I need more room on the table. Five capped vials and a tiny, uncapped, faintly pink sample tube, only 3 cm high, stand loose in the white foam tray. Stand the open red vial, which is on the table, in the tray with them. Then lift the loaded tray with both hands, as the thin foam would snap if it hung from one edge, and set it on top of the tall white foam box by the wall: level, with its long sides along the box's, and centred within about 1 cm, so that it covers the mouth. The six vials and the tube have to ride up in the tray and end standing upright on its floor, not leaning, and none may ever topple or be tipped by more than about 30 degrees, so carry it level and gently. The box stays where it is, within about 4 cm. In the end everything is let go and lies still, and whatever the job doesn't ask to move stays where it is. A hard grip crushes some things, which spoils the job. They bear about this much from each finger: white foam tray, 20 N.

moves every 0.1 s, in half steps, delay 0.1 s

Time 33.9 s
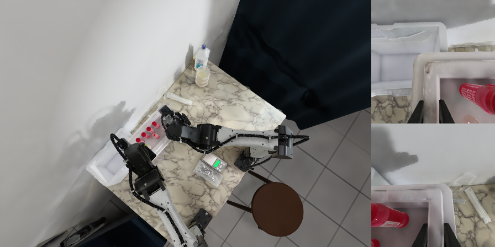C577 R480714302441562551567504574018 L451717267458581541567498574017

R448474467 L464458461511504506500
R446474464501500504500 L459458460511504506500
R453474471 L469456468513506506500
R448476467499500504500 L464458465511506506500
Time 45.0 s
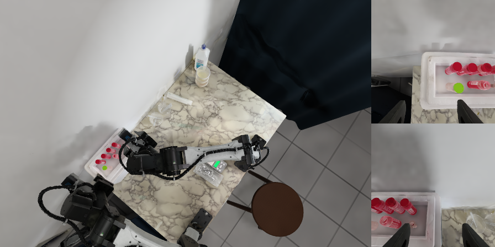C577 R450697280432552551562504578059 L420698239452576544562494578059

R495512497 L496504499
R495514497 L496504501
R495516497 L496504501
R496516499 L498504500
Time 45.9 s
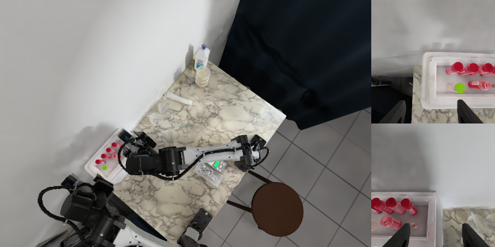C577 R449698279432553551562504579059 L420698238451576544562495578059

L498504502
L498504502
L498504502
L498504502
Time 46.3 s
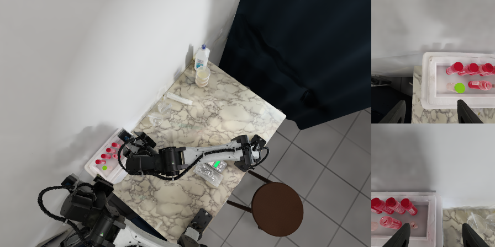C577 R449698279432553551562504579059 L420698238451576544562495578059

L498504500
L498504502
L498504502
hold
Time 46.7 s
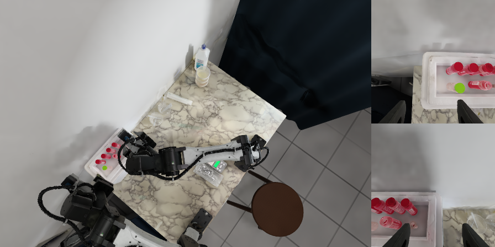C577 R449698279432553551562504579059 L420698238451576544562495578059

hold
hold
hold
hold
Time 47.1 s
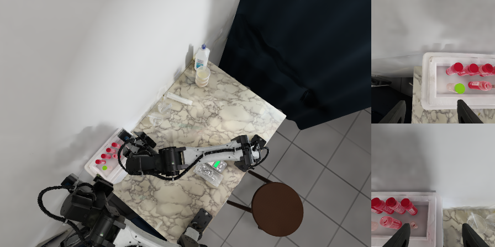C577 R449698279432553551562504579059 L420698238451575544562495578059

done
